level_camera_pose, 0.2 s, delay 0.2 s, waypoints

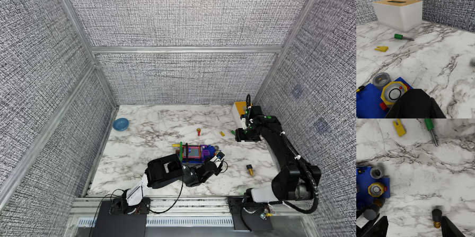R 354 716 441, -1 97 26, 100 0 0, 62. L 242 836 377, 69 29 66, 68 5 -73, 30. Camera 897, -1 77 64, 100 1 0
R589679360499597526600500500062 L561709344569529566568505427030

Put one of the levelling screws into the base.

R588679360500597526600500500062 L561709344569529566568505427054
